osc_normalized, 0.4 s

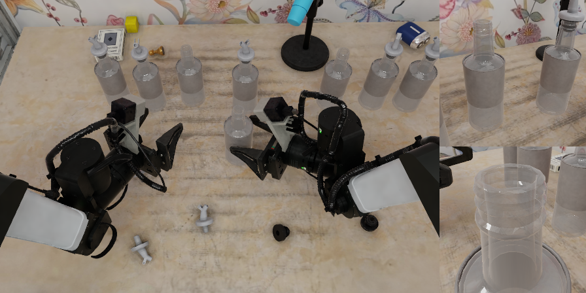R 401 -10 78, 45 87 -20, 89 -46 -1, 73. L 407 145 114, 87 -49 -11, -48 -87 5, 74. Camera -8 0 705, 52 5 -85, 3 -100 -4

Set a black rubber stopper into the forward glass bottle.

[-0.213, -0.428, -0.105, -0.326, 0.374, -0.213, -0.55, -0.160, -0.325, 0.057, -0.038, -0.100, -0.607, -0.63]
